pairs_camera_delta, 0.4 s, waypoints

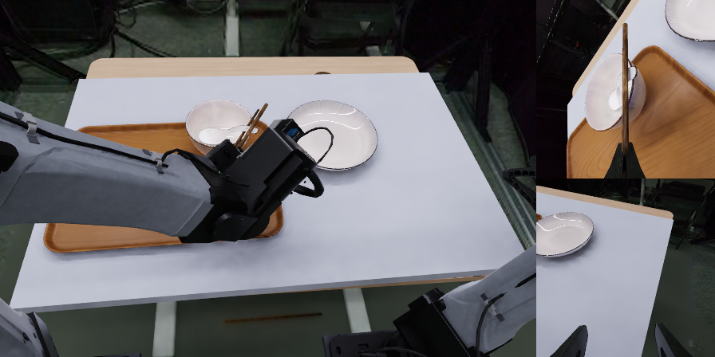R 392 -15 575, -42 -30 85, 88 -34 31, 60. L -61 -30 596, -18 -39 90, 63 66 41, 4. Camera 550, 5 -59 -80

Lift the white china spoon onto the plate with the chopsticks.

R: position x=+0 y=+0 z=+0 grip=-1 | L: position x=+9 y=-57 z=-73 rotation rx=+2.9 ry=-4.7 rz=+3.1 grip=-4
